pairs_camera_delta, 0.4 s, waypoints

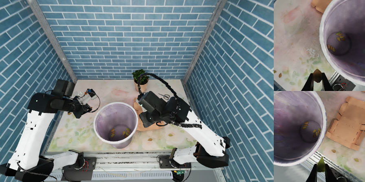R 35 144 605, -37 32 87, 82 -32 47, 13. L -266 100 646, 33 26 90, 66 62 -42, 14. Camera 883, 2 -64 -77

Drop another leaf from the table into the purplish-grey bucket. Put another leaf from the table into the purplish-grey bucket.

R: position x=-68 y=-11 z=+5 rotation rx=+1.7 ry=+2.2 rz=+3.1 grip=-13 | L: position x=+65 y=+10 z=-18 rotation rx=+1.6 ry=+9.8 rz=-3.4 grip=-14
